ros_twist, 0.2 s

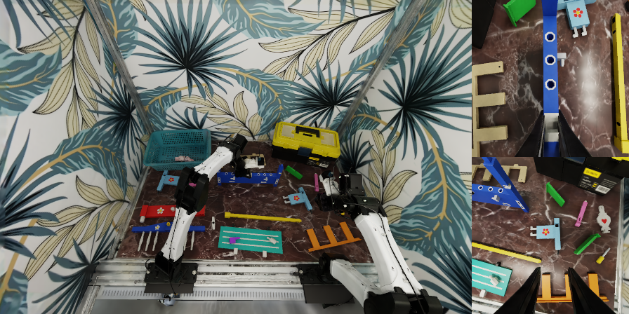R 247 -304 180, 52 7 -85, 17 -99 2, 43. L 418 -14 98, 0 -51 -86, -100 1 -1, 18. Camera -114 68 893, 63 -1 -78, 0 -100 2

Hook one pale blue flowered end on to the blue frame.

right_twist: {linear: {x: -0.002, y: -0.015, z: -0.108}, angular: {x: -0.02, y: 0.07, z: 0.01}}
right_gripper: {position: 0.042}
left_twist: {linear: {x: 0.000, y: 0.000, z: 0.000}, angular: {x: 0.00, y: 0.00, z: 0.00}}
left_gripper: {position: 0.000}
